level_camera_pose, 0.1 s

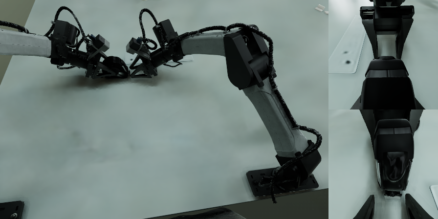R -83 542 544, -84 52 -15, -15 3 99, 43. L -160 527 538, 89 43 12, 14 -2 -99, 45. Camera 566, 6 83 56, 100 -7 0
R479635386416552485485503599043 L460632385589543512514498401045

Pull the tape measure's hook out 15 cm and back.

R479637387416553488487502599042 L459633385590543512514499401000
